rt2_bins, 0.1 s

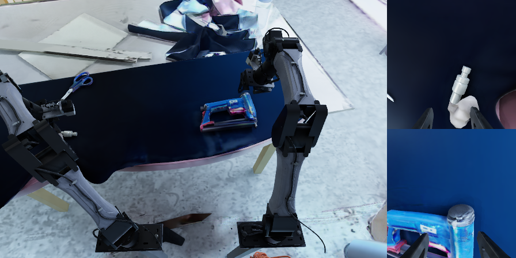R 475 -194 167, 22 28 -94, 12 -96 -26, 61. L 344 490 155, 22 -16 -96, -94 -30 -17, 46. Camera -118 22 831, 54 -1 -84, -2 -100 0

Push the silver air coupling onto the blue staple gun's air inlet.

0 128 128 128 127 128 128 83 128 128 128 128 128 127 130
